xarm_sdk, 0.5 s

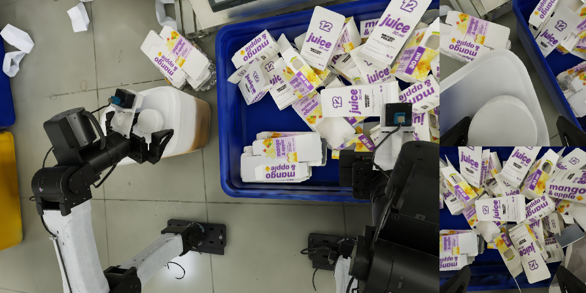R 275 -272 303, 47 -3 -88, -1 -100 3, 95. L 330 195 269, 42 -24 -87, -42 -90 5, 94. Camera 301 -201 854, -3 37 -93, -1 -93 -37
right.set_servo_cartesian([275.4, -272.0, 303.3, 178.3, -28.3, 0.1])
right.set_gripper_position(850)
left.set_servo_cartesian([329.6, 194.5, 268.6, 177.0, -29.1, -23.6])
left.set_gripper_position(845)

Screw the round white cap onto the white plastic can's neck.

right.set_servo_cartesian([275.4, -272.0, 303.4, 178.3, -28.3, 0.1])
left.set_servo_cartesian([335.8, 203.2, 274.6, 179.9, -30.1, 3.6])
left.set_gripper_position(850)
